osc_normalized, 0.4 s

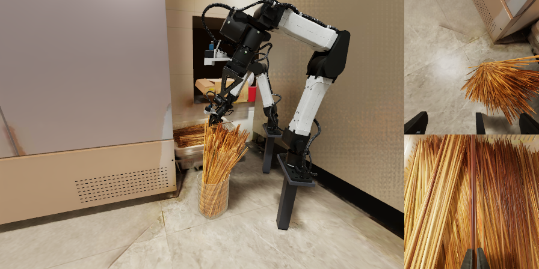R 403 -315 292, 64 25 -73, 53 -83 18, 5. L 280 274 605, 46 -1 -89, -2 -100 0, 94. Camera 252 908 681, 15 -92 -35, -99 -16 0

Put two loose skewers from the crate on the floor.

[-0.250, 0.146, -0.030, -0.029, 0.107, 0.167, 0.98, 0.000, 0.000, 0.000, 0.000, 0.000, 0.000, -1.00]
